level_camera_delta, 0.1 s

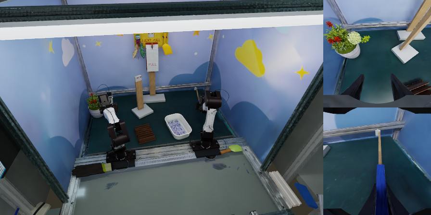R 340 977 1262, 0 48 88, 100 4 -2, 18. L -369 840 1051, -6 58 82, 100 0 7, 59. Camera 1051, 0 62 78, 100 0 0

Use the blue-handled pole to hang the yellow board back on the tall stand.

R514520511506504496482 L500500500500500500501
